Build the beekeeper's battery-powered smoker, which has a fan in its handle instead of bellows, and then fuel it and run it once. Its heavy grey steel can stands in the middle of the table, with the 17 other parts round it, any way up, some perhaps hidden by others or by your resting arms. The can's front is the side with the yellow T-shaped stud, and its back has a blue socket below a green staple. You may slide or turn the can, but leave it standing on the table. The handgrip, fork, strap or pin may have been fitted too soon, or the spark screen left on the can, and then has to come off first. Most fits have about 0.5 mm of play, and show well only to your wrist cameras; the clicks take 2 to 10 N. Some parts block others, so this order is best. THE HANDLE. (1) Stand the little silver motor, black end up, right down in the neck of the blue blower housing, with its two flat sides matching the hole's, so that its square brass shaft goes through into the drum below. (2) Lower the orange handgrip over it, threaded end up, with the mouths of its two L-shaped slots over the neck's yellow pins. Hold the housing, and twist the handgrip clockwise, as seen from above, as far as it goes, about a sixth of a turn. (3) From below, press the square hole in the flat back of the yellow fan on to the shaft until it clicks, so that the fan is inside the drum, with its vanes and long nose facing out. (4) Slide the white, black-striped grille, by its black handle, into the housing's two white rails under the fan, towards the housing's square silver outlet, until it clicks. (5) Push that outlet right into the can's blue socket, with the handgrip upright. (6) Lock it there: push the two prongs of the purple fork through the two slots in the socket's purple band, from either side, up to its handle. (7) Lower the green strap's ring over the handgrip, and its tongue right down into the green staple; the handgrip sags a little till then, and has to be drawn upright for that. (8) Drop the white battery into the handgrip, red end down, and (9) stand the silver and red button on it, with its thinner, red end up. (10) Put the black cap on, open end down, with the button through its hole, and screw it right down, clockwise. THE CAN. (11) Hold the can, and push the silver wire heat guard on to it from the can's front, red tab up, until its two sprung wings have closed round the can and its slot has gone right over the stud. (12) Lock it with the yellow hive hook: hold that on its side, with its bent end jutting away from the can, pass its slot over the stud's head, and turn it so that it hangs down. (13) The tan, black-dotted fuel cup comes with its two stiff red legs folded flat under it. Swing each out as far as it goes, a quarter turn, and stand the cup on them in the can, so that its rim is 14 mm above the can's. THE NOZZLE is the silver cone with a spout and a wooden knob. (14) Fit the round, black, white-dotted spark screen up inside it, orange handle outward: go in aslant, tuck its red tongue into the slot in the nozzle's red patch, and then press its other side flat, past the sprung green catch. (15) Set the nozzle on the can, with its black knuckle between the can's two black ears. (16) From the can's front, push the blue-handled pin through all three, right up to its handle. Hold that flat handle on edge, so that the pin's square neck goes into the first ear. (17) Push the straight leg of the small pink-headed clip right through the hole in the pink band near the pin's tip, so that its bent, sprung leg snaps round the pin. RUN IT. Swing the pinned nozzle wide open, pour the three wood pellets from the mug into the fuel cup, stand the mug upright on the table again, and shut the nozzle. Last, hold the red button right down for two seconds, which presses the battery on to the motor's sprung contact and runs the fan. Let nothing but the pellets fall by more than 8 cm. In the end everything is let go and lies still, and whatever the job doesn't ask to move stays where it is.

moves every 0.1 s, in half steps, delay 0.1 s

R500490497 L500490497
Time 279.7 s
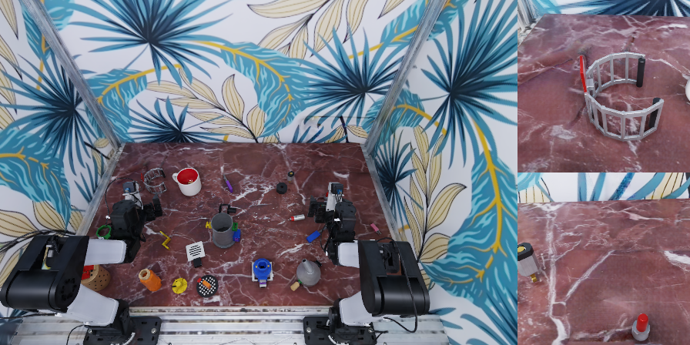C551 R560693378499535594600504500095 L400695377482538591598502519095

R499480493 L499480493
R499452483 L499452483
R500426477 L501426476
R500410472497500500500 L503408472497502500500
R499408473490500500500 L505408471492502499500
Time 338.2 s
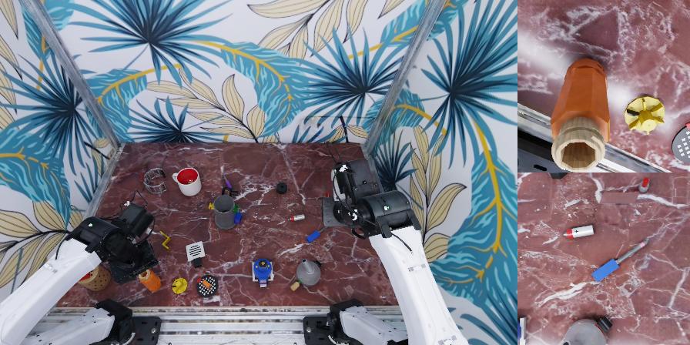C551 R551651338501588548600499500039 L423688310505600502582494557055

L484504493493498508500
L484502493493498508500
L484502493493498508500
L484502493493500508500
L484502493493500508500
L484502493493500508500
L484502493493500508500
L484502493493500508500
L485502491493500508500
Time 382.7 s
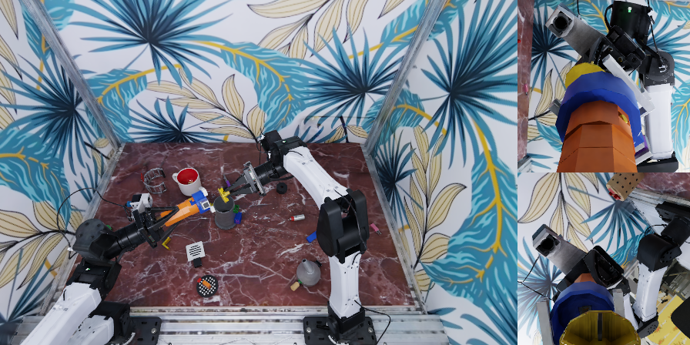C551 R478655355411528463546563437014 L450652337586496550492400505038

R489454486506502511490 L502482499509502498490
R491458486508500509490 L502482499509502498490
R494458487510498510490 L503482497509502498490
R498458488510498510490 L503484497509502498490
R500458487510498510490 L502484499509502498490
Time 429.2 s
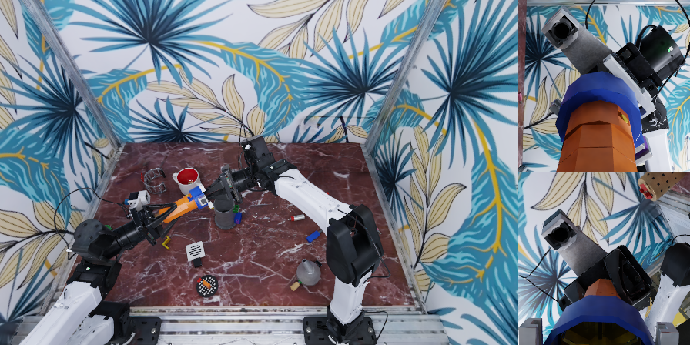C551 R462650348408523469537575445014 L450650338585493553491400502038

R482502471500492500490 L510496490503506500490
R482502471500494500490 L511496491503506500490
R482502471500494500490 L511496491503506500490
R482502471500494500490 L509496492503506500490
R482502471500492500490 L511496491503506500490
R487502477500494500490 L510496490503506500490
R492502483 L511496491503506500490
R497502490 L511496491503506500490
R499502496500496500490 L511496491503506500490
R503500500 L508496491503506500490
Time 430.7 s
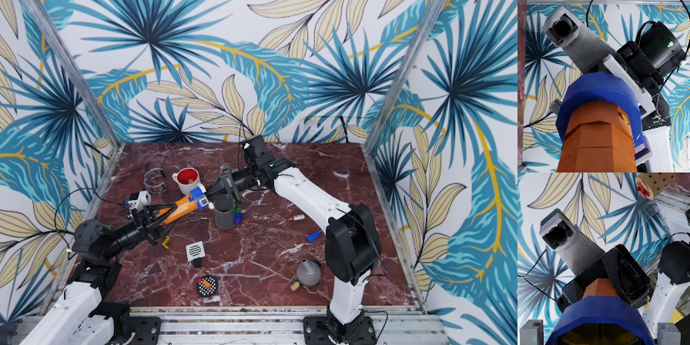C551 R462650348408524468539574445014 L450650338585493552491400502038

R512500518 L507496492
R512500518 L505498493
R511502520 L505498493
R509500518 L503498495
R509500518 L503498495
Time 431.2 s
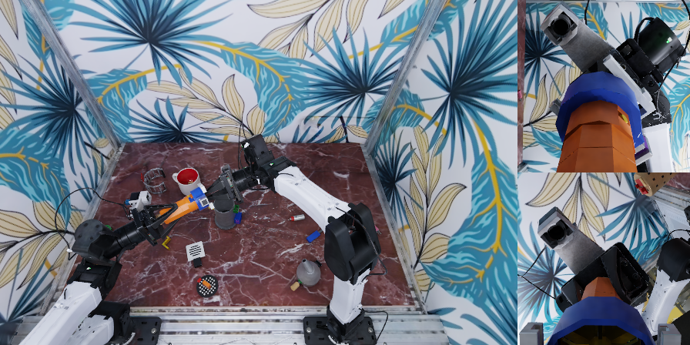C551 R463650348409524466539574445014 L450650338585493551491400502038

R509500518 L503498495
R509500518 L503498495
R509500518 L503498495
R509500518 L503498495
R508502517 L503498495
R507500515 L503498495
R507500515503506500490 L503498495
R505502516503506500490 L503498495
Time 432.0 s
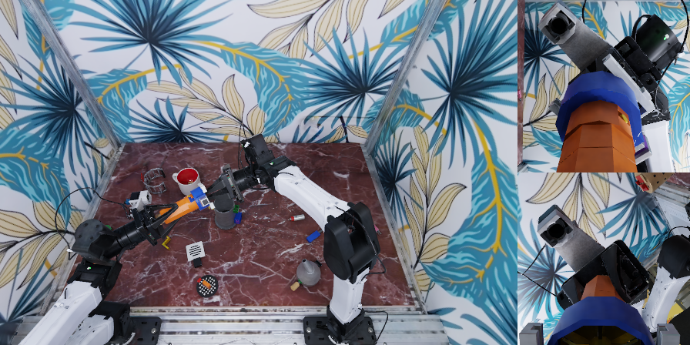C551 R463649348409522465539574445014 L450650338586493551491400501038

R507502518503506500490 L503498495
R507502518503506500490 L502498496
R507502518504506499490 L502500496
R507502518504506499490 L502500496
R505502516504506499490 L502500496
R505502516503506497490 L502500496
R507502518502506499490 L502500496
R507502518504506499490 L502500496
R507502518504506499490
R505502519504508499490
R504502512502504499514
R502502506500502500510
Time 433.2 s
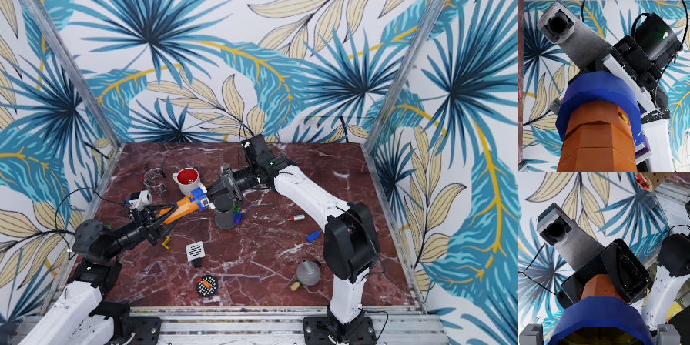C551 R463649348409522465539574445015 L451649338586492551491400501038

R500502500500500500508
R497502497 L498500504
R497502497 L498500504
R497502497 L498500504
R497502497 L498500504
R497502497 L498500504
R497502497 L498500504
R497502497 L498500504
R497502497 L498500504
L497500505
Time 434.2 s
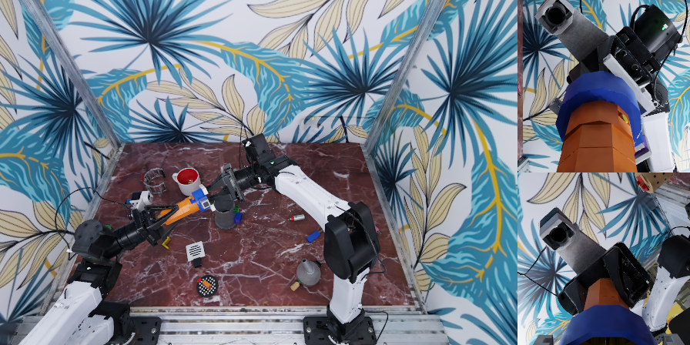C551 R464649348409522465539574445024 L451649337587492549491400501038

L497502505
L497502505
L497502505
L497502505
R507498502 L497502505
R514496504 L497502505
R530492509 L498502504
R543488512 L498502504
R542486510 L497500505
R540486501496496501500 L497502505
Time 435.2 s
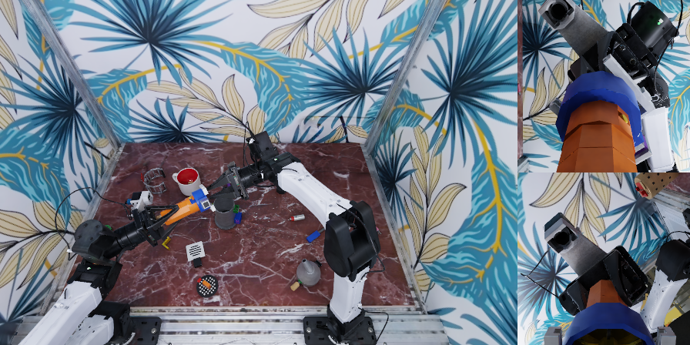C551 R467649351408523467538575446024 L451649337587492548491400501038

R533488494493494501500 L497500505
R531488493493494501500 L497500505
R529488492491496502500 L497502505
R527488491491496502500 L497502505
R520488489491496502500 L497502505
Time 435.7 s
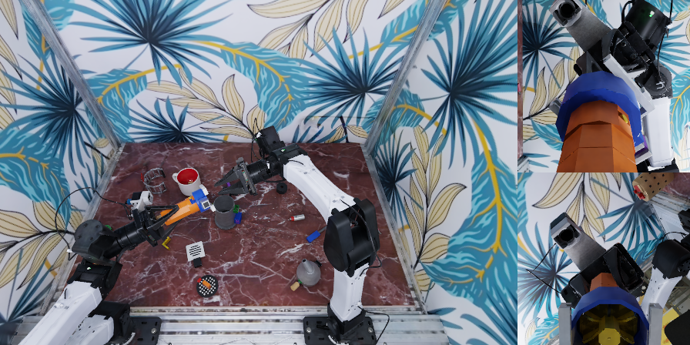C551 R472648353409524467539575446024 L451649337587492548491400501038

R518486491494496502500 L497502505
R519486492493496503500 L497500505
R521486494493496503500 L497500505
R517486492493496503500 L498502504
R511488488493496503500 L498500504
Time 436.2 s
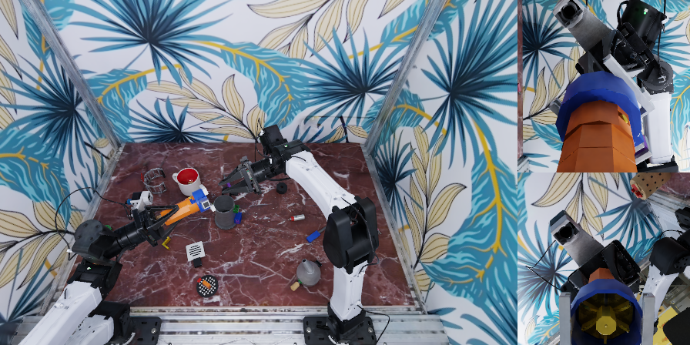C551 R475648354409525467540575447024 L451649337587492548491400501038

R507486487493496503500 L498502504
R506486488493498503500 L498502504
R505486491493498503500 L498502504
R505486491493498503500 L498500504
R505486491493498503500 L498502504
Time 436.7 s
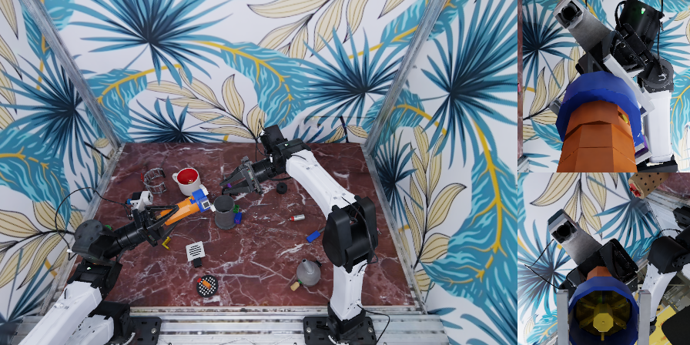C551 R476648354409525466540575447024 L451649337587492548491400501038

R505486491493498503500 L498500504
R505486491493498503500 L498500504
R505486491493498503500 L498500504
R504488492493498503500 L498500504
R503490495 L498500504
R503494497 L498500504
R502496499 L497500503
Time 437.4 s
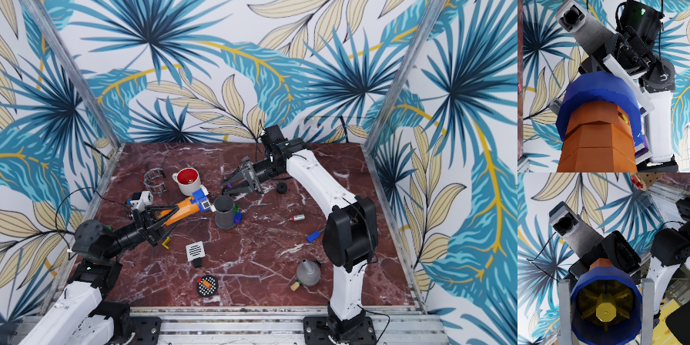C551 R476647353409523464540574445024 L451649337587493548491400501038

L497500503
hold
hold
R500500500500500500516 L494500502499498506490
R500500500500500500516 L491500502500498510490
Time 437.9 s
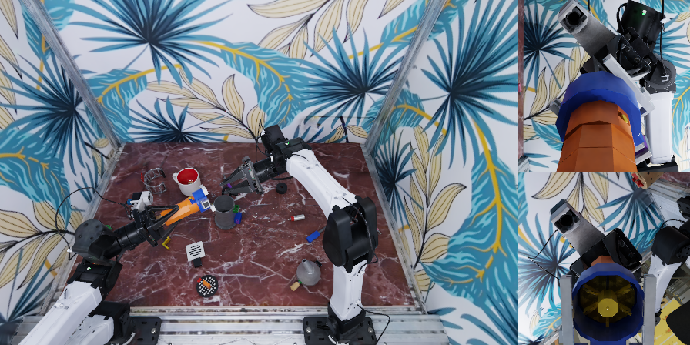C551 R476646353409522464540574445027 L451650337587493549491400501038

R500500500500500500509 L486496501501498520490
L479490499503500529490
R496512495506498495500 L473492496502502537490
R491522489511496488500 L472504491500504544490
R478552476524490473500 L472518487495506551490
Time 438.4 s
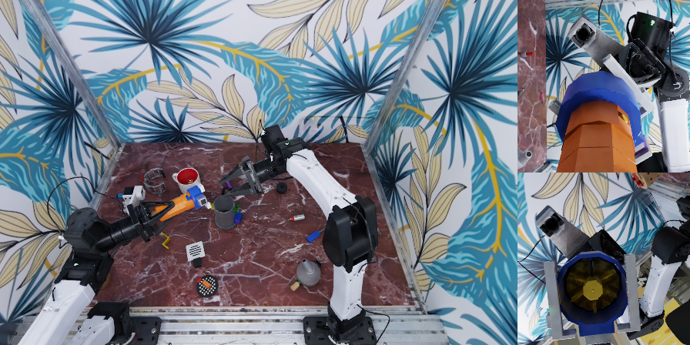C551 R476646352409522464540574446039 L447647339585505552506400499038

R468580467538486459500 L469526484490508554490
R454608452550480444500 L462530482489508563490
R453626448560478434500 L458536480487508570490
R458636454566478429500 L450540476487506580490
R464642462572480427500 L442540473485504587490
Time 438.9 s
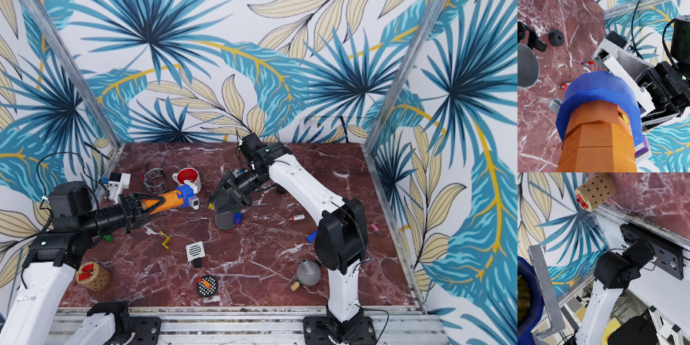C551 R468660343423551462563572470039 L440646340577536553543410498038

R468646470573482425500 L434536469487504593490
R470648475575482424500 L429532470487504595490
R471650480575482424500 L428534471485502599490
R475646485576484426500 L423532472485500599490
R475630492577484430500 L421526476487498595490
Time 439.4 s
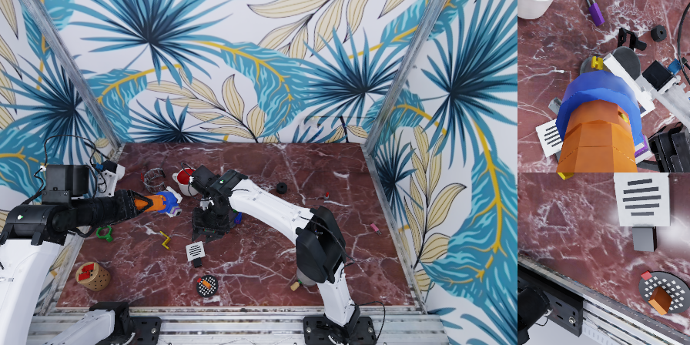C551 R458684329460589477590543510039 L429647339545573552585448499038

R476612499578486437500 L418522481488494590490
R480584514568490450500 L429516485489492573490
R492566519557496459500 L439512488491492556490
R504542530541502474500 L454508488493492536490
R511526535531506485500 L470504491496494521490
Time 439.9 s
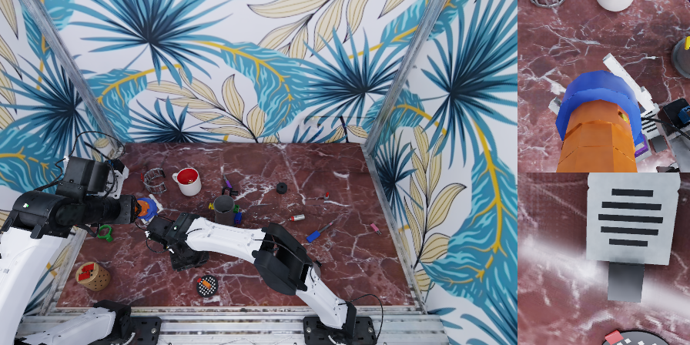C551 R450705322490599503594508534039 L420650338510587549599489499038

R512514534524508491500 L482502491496496511490
R511512527518508493500 L489502493497498505490
R512512521515508493500 L492502493495498504490
R514512517512506493500 L494502492
R515514516512506493500 L494502492
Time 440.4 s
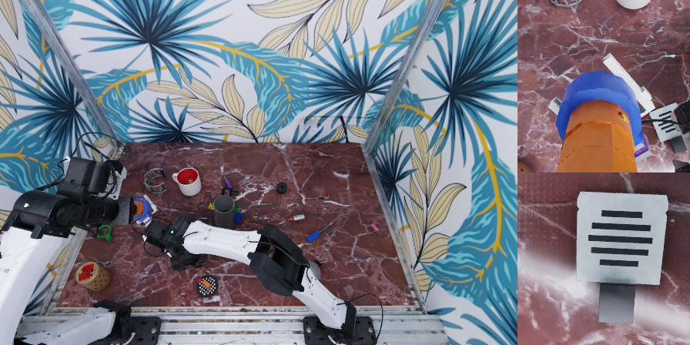C551 R450707324494599511594502535039 L417650337503587549600497501038

R514514514512506493500 L494502492
R514514514511506491500 L495502494
R517512515511506491500 L495502494
R516512513511506491500 L495502494
R514510514511506491500 L496500495
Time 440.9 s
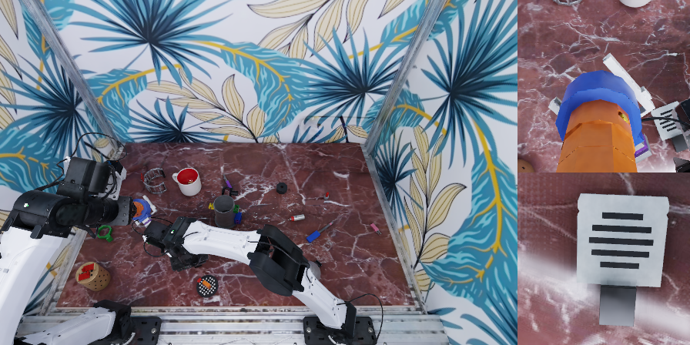C551 R450708325494599512594502535039 L417650337502587548600497501038

R514510514511506491500 L496500495
R514510514512506493500 L497500497
R513508516512506493500 L497502497
R513508516512506493500 L497502497
R514508514512506493500 L497502497
R514508514512506493500 L496502495
R514508514512506493500 L496502495
R514508514512506493500 L497502497
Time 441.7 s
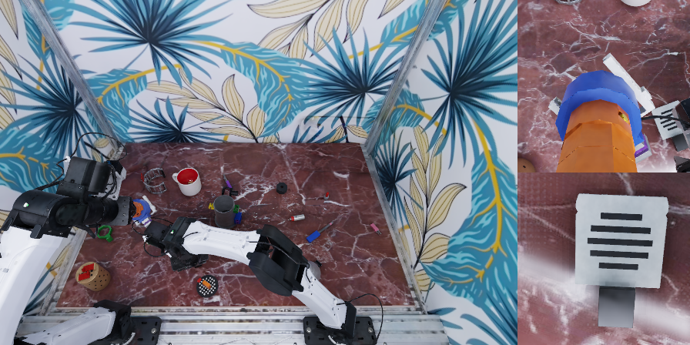C551 R450708325494599512594501534039 L417650337502588548600497501038

R516508513512506493500
R516508513511506494500
R516508513509506492500
R516508513509506492500
R516508513509506492500
R513506513511506494500
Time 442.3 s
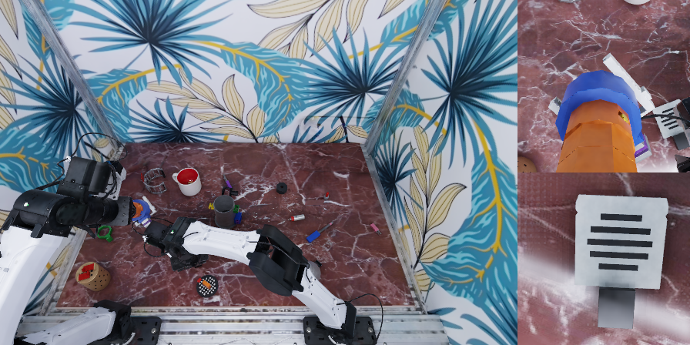C551 R450708325494599512594501534039 L416650337501588548600498501038

R513506513511506494500
R513506513511506494500
R514508511511506494500
R516508513509506492500
R514506511509506492500
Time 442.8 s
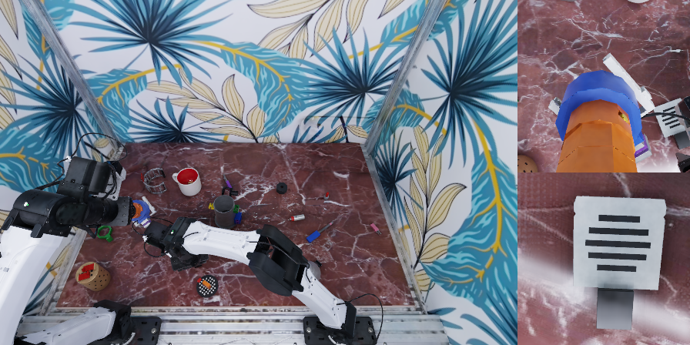C551 R450708325495599513594501534039 L416650336501588547600498501038

R512504511508504494500
R510504510509504495500
R509504511509504495500
R509504511509504495500
R510504510509504495500
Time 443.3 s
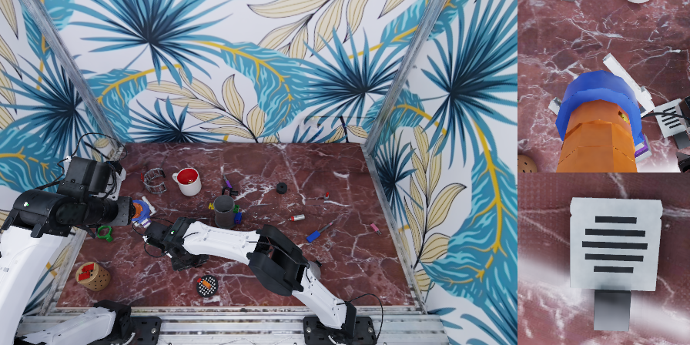C551 R451708325495599513594500534039 L416650336501588547600498502038

R510504510508504494500
R510504510508504494500
R510504510508504494500
R508504509507504497500
R508504509507504497500
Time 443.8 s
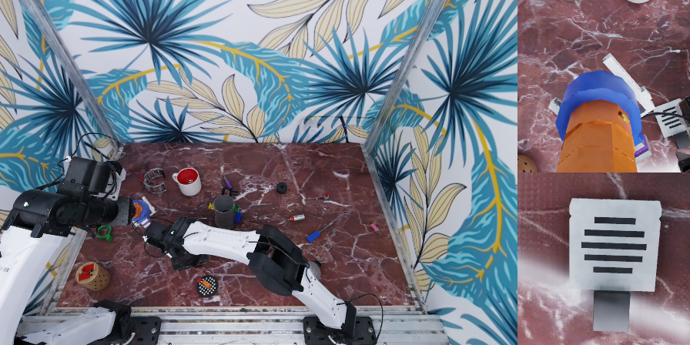C551 R451708326495599514594500534039 L416650336501588547600498502038

R506504508507504497500
R508504507505504496500
R508504507505502496500
R508506507505502496500
R507504505505502496500
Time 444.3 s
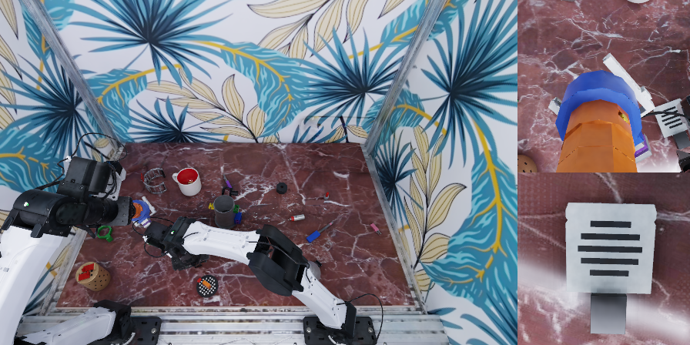C551 R451708326496599515594499533039 L416650336501588547600498502038

R507504505505502496500
R507506505505502496500
R507504505505502496500
R507504505505502496500
R507504505505502496500
